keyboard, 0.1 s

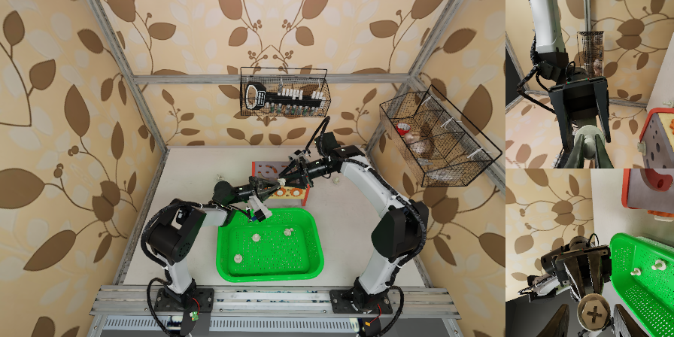R 103 604 442, -92 38 -10, 39 92 -10, 43. L 78 614 421, 97 -22 10, 22 98 4, 11. Camera 875, -1 77 63, 100 1 0

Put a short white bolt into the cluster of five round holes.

R> a1 s1 L> a1 r1 x11
